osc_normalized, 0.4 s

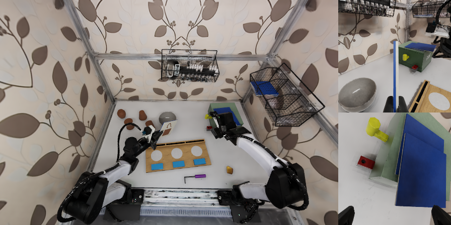R 359 -263 166, 66 -19 -72, 29 -83 48, 93. L 288 114 216, 67 -75 1, -75 -67 0, 5. Camera -124 55 898, 63 1 -77, 1 -100 -1

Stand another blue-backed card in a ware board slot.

[0.071, -0.022, 0.061, -0.073, -0.180, 0.201, -0.55, 0.000, 0.000, 0.000, 0.000, 0.000, 0.000, 1.00]
